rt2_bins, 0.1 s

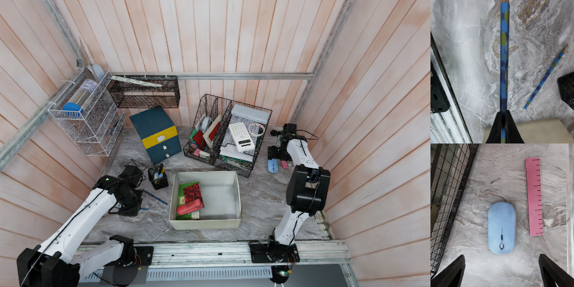R 420 -392 105, 34 -5 -94, -11 -99 1, 84. L 162 276 112, 7 6 -100, 99 -12 6, 6. Camera -120 -55 886, 63 -1 -77, -2 -100 0

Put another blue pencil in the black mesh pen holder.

0 128 128 128 128 128 128 32 137 127 139 111 123 130 255
